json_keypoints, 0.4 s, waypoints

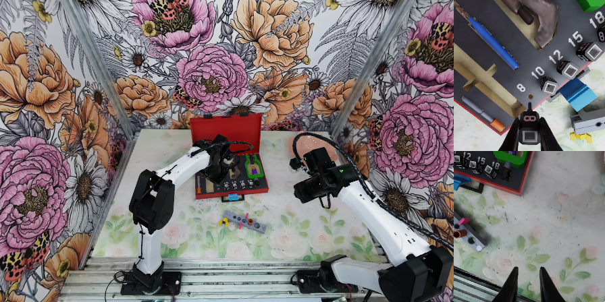R 252 -222 187, 32 13 -94, 41 -91 1, 24. L 360 83 106, 14 -12 -98, -62 -79 1, 20. Camera -137 54 881, 65 -1 -76, -1 -100 1
{"right": {"points": [213.2, -238.6, 299.1, 242.9, -202.4, 186.5, 260.7, -242.4, 186.8]}, "left": {"points": [342.8, 98.0, 224.0, 347.3, 67.2, 106.4, 372.3, 99.0, 106.0]}}

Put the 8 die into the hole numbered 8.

{"right": {"points": [214.4, -238.1, 298.0, 243.6, -201.8, 185.3, 261.4, -241.6, 185.5]}, "left": {"points": [342.5, 96.1, 218.5, 352.2, 74.7, 100.4, 364.6, 90.4, 100.3]}}
